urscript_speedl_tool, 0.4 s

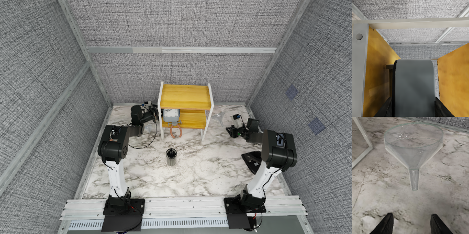R 384 816 597, -34 58 73, 91 1 42, 45. L -66 675 634, 84 1 54, 1 -100 -1, 46. Camera 882, 1 76 65, 100 -1 0

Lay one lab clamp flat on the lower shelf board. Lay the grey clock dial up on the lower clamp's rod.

speedl(in_tool([0.000, 0.000, -0.002, -0.01, -0.01, 0.00]), a=5) # right
rq_move(130) # right
speedl(in_tool([0.000, 0.000, 0.000, 0.00, 0.00, 0.00]), a=5) # left
rq_move(255) # left
